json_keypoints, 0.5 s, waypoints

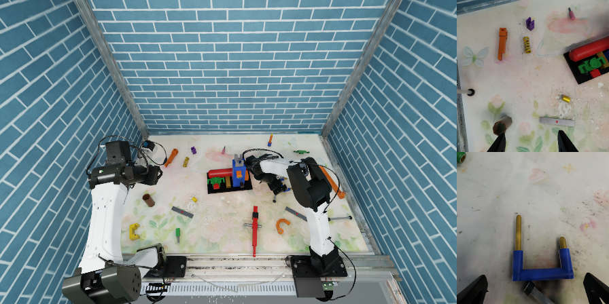R 367 -224 44, 23 -67 -70, -95 -30 -2, 94. L 279 322 262, 59 -15 -79, -24 -97 0, 48. Camera -123 35 861, 64 0 -77, 0 -100 -1
{"right": {"points": [339.7, -142.9, 128.1, 421.4, -206.2, 44.7, 313.2, -240.8, 42.3]}, "left": {"points": [207.4, 340.2, 356.9, 270.5, 289.3, 262.1, 287.0, 355.2, 262.1]}}

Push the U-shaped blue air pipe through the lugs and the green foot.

{"right": {"points": [321.3, -127.4, 131.4, 402.6, -186.8, 44.8, 296.1, -226.1, 46.2]}, "left": {"points": [207.8, 339.6, 357.0, 270.6, 288.8, 261.8, 287.2, 355.6, 262.0]}}
